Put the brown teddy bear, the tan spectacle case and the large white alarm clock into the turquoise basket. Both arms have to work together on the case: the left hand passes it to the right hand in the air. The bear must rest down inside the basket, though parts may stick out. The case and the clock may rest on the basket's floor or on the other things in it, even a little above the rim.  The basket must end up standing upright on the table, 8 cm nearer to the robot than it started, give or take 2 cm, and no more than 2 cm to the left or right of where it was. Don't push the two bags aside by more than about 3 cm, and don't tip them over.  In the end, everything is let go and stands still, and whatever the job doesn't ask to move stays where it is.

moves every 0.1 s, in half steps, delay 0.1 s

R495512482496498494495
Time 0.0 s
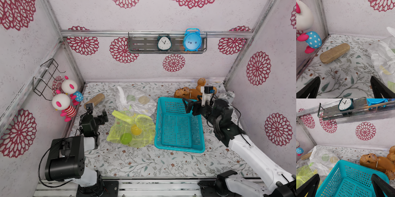C551 R555650373459523588591520537092 L423692382486530594599497516092

R491524463493498485495
R488540441488496475491
R487548425486492469493
R495546435486496469500
R499556436484494465493
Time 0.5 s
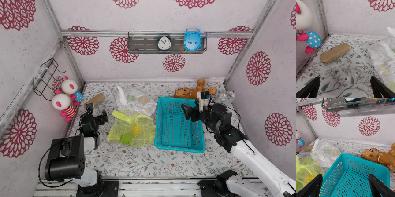C551 R552654364457530585590514540082 L423692382486530594599497516092

R497564434483492459493
R498558440485492463500
R499558434487490459493
R501560432487486455493
R504550446489490463500
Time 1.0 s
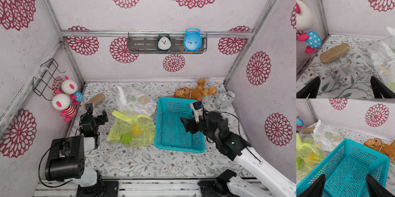C551 R548662352458545579588499548070 L423692382486530594599497516092

R508550448489488461495
R506552444489486457495
R499550434489478453492
R501546434491476451495
R506540438494476449493
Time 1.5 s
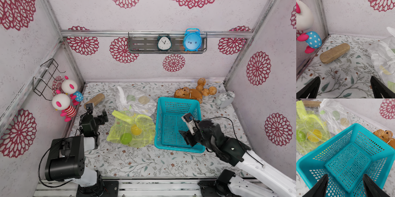C551 R545673338461563567576481562059 L423692382486530594599497516092

R506532442496474450495
R506526448497474452494
R505524454497474452500
R507522458499474452495
R507518462499476456500
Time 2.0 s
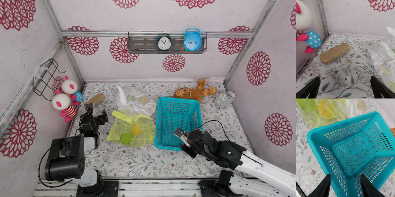C551 R544681327468576557553465577050 L423692382486530594599497516092

R510510473501482464500
R512506479502484470500
R509502483504486472500
R507502484504486476500
R505500486504488478500
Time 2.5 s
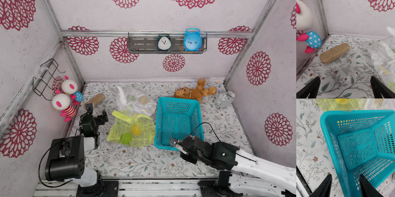C551 R544684322475581553537458583049 L423692382486530594599497516092

R507498488503490480495
R505498488503490480495
R505496490503490482500
R506494494503492484500
R506492496503496488500
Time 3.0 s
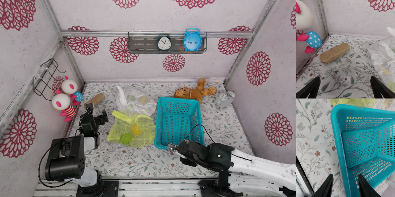C551 R543686319481584551525454585044 L423692382486530594599497516092

R506490498503498492500
R506490500502498494500
R506490502
R506488502
R506488502
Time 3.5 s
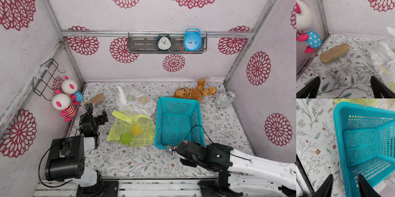C551 R544686318482584550523454586044 L423692382486530594599497516092

R504490502
R504496502
hold
hold
hold
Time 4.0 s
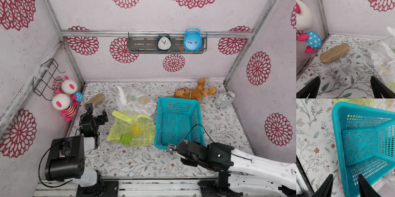C551 R544685319483584551522453585044 L423692382486531594599497516092

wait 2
R500506502496500494500
R500512504495500486500
R499522508488500475500
R501528510484500469500
R505536512482500467500
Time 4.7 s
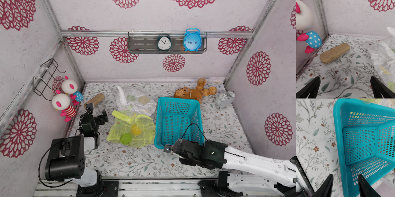C551 R543687320493587548517454587044 L423692382486531594599497516092

R507540509480500469500
R509548509482498477500
R507552511485498485500
R506546506488498493500
R504544504492498497500
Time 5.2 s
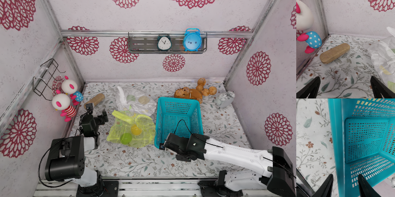C551 R544694324507591542511458590044 L423692382486531594599497516092

R504534496492498499500
R504526494494498500500
R505520492494498500500
R507520490492500499500
R509520489492500497495
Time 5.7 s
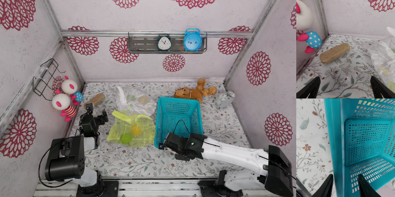C551 R544696325506591542511458590044 L423692382486531594599497516092

R509520489492500497495
R509516491494500498494
R504510494496500500494
R503504488498502500494
R501502482498502500494
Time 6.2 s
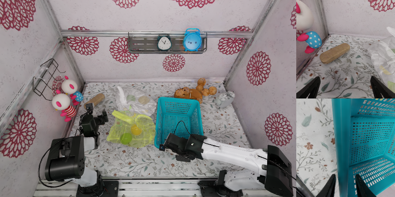C551 R545699324507592539510460591034 L423692382486531594599497516092

R502500468498502502494
R503498454498504502494
R508496440500504502494
R513494435500506502494
R516494451500508500494
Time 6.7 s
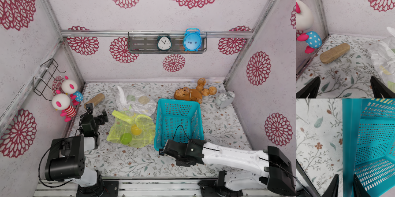C551 R543699316505592539509461592023 L423692382486531594599497516092

R519496457500508498494
R519496461500508498494
R517494459500506498494
R518494469502506498494
R518494475502506498494
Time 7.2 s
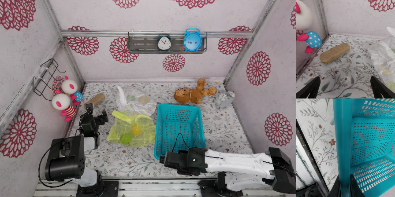C551 R544699309505592538510461592015 L423692382486531594599497516092

R518494477502504498495
R518494477502502498495
R518494477500502498507
R517494483
R515494483
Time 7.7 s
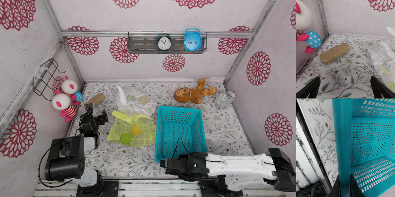C551 R544699305505592539510460591014 L423692382486531594599497516092

R515494481
R515494483
R515494489
R515494491
R515494493
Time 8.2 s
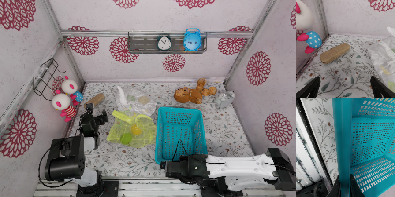C551 R544699304506592539511460591014 L423692382486531594599497516092

R515494493500502498525
R515494493500502498525
R510494495500500498515
R506496498
hold
